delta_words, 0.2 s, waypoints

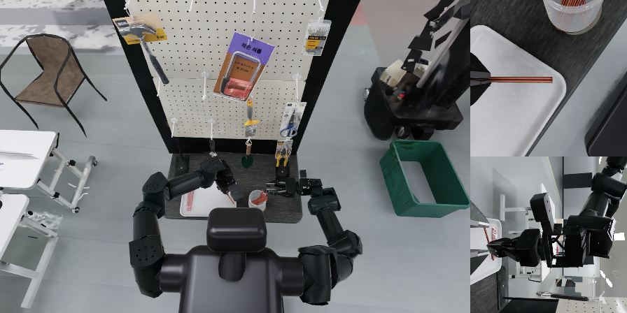R 140 1166 611, -99 9 6, 6 0 100, 24. L -72 1264 647, -4 100 3, -85 -1 -53, 3. Camera 1394, -2 83 56, 100 2 0

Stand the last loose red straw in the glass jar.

R left 13 up 8 away 2 tipright 3 close 1 L right 30 up 58 near 12 tipnear 8 ccw 16 tipright 9 close 3
